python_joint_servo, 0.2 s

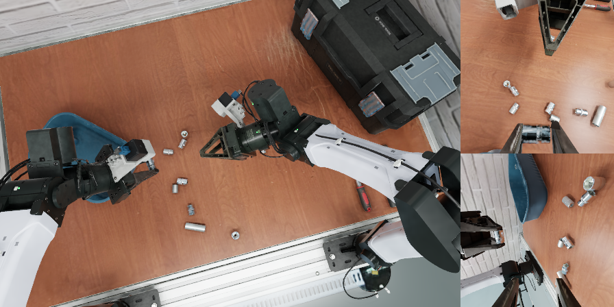R joints 28 102 54 3 -54 50, 297 6 124, -1 91 -41, 0 -41 -91, 40. L joints -10 87 60 -42 44 60, 297 136 150, 13 -73 -67, -98 -19 1, 25. Camera 153 -1 768, 20 -6 -98, -25 -97 0
right.servo_j([0.482, 1.776, 0.941, 0.053, -0.938, 0.880])
right.gripper.move(0.040)
left.servo_j([-0.168, 1.513, 1.039, -0.738, 0.771, 1.046])
left.gripper.move(0.025)

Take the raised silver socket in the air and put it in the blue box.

right.servo_j([0.457, 1.690, 1.059, -0.571, -0.540, 0.691])
right.gripper.move(0.041)
left.servo_j([-0.038, 1.685, 1.265, -0.991, 0.558, 1.253])
left.gripper.move(0.015)
